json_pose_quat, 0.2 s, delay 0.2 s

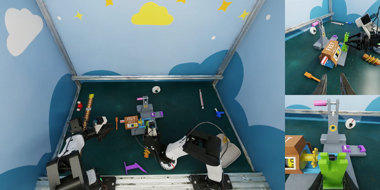R 300 13 74, 95 13 -27, 13 -99 1, 34. L 270 239 145, 48 -83 -28, -87 -50 -1, 23. Camera -112 78 906, 63 -3 -78, -2 -100 2
{"right": {"position": [0.300, 0.013, 0.074], "rotation": [0.037, -0.795, -0.055, -0.603], "gripper": 0.034}, "left": {"position": [0.270, 0.239, 0.145], "rotation": [0.296, 0.691, -0.405, 0.520], "gripper": 0.023}}

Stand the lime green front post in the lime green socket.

{"right": {"position": [0.301, 0.013, 0.064], "rotation": [0.042, -0.794, -0.051, -0.604], "gripper": 0.000}, "left": {"position": [0.270, 0.240, 0.144], "rotation": [0.297, 0.691, -0.405, 0.520]}}
